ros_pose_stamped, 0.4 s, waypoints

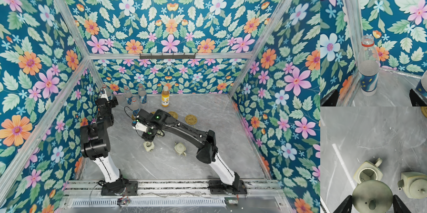R 248 147 166, 12 27 -95, 93 -38 1, 52. L 532 451 201, 94 28 -20, 29 -96 0, 92. Camera -107 71 888, 63 0 -78, -1 -100 -1
right_pose: {position: {x: 0.2481, y: 0.1469, z: 0.1657}, orientation: {x: -0.820, y: -0.553, z: -0.129, w: 0.078}}
right_gripper: {position: 0.0522}
left_pose: {position: {x: 0.5317, y: 0.4508, z: 0.2009}, orientation: {x: -0.766, y: -0.112, z: -0.627, w: 0.092}}
left_gripper: {position: 0.0916}

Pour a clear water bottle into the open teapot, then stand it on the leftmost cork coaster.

right_pose: {position: {x: 0.2379, y: 0.1461, z: 0.1505}, orientation: {x: -0.813, y: -0.568, z: -0.107, w: 0.074}}
right_gripper: {position: 0.0407}
left_pose: {position: {x: 0.5757, y: 0.4770, z: 0.1920}, orientation: {x: -0.763, y: -0.113, z: -0.630, w: 0.097}}
left_gripper: {position: 0.0923}
